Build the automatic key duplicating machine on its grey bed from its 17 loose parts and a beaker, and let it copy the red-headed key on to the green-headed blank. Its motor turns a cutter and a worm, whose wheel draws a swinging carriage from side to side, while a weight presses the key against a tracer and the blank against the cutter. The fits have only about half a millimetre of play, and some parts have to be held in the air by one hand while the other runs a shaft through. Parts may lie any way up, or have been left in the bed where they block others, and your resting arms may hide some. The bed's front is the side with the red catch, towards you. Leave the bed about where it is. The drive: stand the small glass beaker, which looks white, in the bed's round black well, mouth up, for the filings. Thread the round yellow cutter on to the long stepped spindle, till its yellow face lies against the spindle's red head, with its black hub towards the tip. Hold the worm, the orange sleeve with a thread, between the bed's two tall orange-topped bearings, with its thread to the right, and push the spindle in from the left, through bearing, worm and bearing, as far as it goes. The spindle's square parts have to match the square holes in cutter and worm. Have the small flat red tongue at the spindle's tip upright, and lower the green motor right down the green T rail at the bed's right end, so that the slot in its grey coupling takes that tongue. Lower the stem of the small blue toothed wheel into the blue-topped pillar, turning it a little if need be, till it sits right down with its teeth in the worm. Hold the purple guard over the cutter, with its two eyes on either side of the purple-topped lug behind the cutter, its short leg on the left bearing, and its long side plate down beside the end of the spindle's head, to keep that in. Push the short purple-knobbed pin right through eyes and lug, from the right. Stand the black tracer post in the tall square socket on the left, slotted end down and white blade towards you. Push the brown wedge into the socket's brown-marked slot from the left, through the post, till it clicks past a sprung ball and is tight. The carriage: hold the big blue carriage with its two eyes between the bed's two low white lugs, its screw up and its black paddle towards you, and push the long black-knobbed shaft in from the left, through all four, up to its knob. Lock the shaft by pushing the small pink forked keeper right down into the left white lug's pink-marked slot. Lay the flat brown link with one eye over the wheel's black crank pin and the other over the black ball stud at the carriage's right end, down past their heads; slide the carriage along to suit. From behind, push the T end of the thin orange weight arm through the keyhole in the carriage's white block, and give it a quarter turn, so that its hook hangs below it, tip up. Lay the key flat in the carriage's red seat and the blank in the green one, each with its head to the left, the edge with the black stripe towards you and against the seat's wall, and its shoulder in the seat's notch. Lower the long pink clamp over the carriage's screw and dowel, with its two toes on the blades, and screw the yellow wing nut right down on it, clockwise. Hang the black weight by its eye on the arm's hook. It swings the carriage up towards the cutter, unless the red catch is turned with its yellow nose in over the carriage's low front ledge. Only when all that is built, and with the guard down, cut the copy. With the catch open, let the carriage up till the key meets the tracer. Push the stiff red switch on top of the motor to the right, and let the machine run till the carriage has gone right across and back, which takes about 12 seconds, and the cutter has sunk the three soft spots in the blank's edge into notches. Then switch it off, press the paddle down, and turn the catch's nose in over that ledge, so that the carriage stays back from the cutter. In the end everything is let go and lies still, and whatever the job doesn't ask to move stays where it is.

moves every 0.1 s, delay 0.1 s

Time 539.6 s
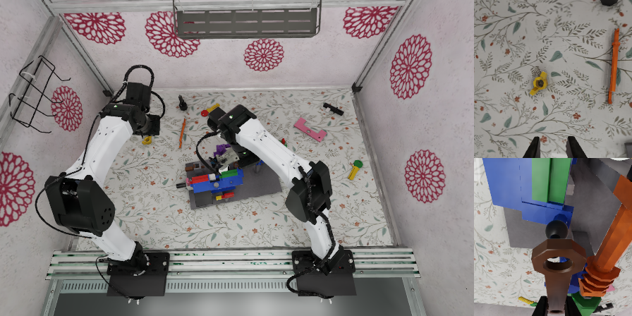C564 R510686337525596509470499595011 L418682368479587544598521506020

L495480456496499507500
L496482465498499506500
L501483464498501506500
L504487461497502506500
L507489454495503506500
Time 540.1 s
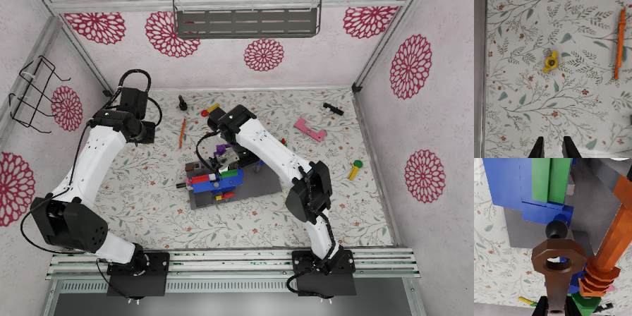C564 R510686337525596509470499595011 L417676355474587542596527504016

L503490465496502505500
L504491465496503506494
L507495462495505507494
L512497455494508507500
L507495465496505506500
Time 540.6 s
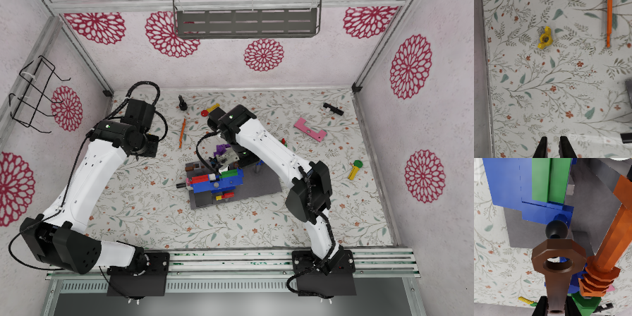C564 R510686337525596509470499595011 L423673342473588539595532494011

L507495466496506506500
L510498465496509507500
L514501461495512507500
L515500458495514507500
L515499459495515507500
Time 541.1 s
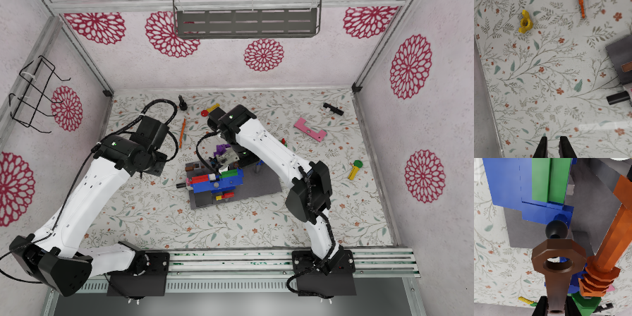C564 R510686337525596509470499595011 L431672329475589539591535478011

L511500467496513507500
L511502467496514508495
L513503466496516508495
L509502473497513507500
R501501498 L509502473497514507496
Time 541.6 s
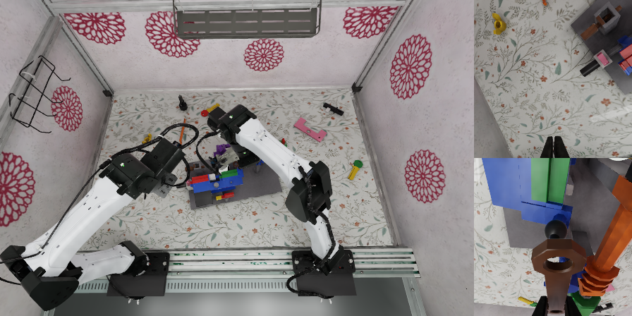C564 R510686337525596509470499595011 L440672315480589540581538456002

R501501498 L511502471497517507500
R501501498 L516504466497521508500
R501501498 L518503464497523507500
R501501498 L517503465498523507500
R501501498 L517503466498523507500
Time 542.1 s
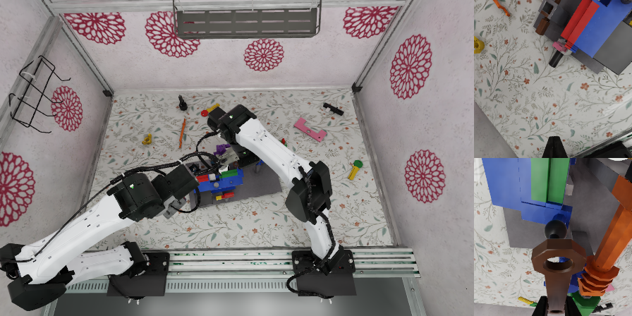C564 R510686337525596509470499595011 L450673303488590542564540434000

R501501498 L517504467498523508500
R501501499 L517504467498523508500
R502501499 L518505467498523507500
R502501499 L520505466498523507500
R501501498 L512505478498515507500
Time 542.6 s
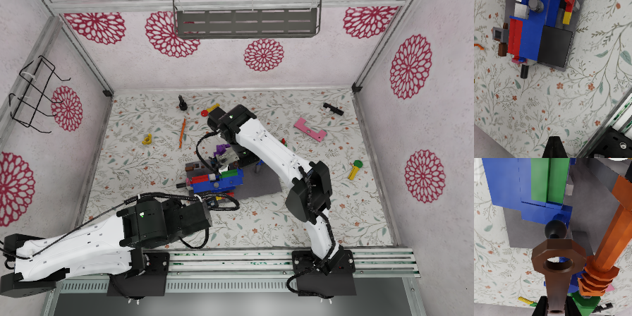C564 R510686337525596509470499595011 L460673289498590543537540416000

R501501498 L514505478499515507500
R501501498 L518504475499517506500
R502501499 L516502477499515504500
R502501499 L515502482499513504500
R501501499 L514502486499511503500
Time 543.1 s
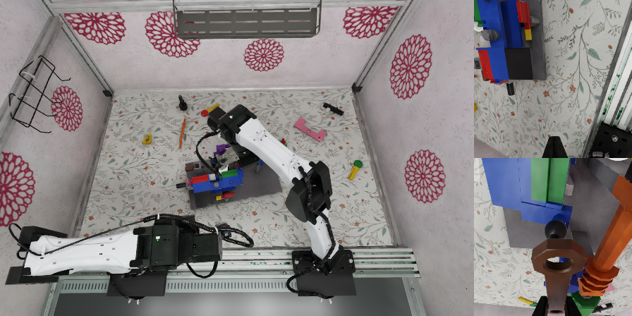C564 R510686337525596509470499595011 L467676279502591542514541410000

R501501498 L518502484500513504500
R501501498 L520503482500514504500
R501501499 L522505485501514504500
L522507490501514505500
L523508492502514506500
